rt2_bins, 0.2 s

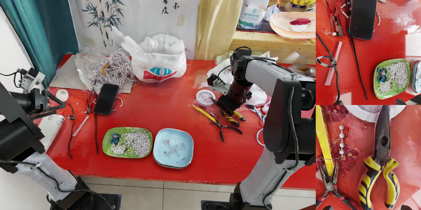R 352 -235 70, 16 -6 -99, 69 -71 15, 65. L 250 348 160, 41 -56 -72, 0 -79 62, 53. Camera -120 3 699, 60 4 -80, 6 -100 0

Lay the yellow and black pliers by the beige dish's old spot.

0 131 127 124 128 128 128 73 128 128 128 128 128 128 107
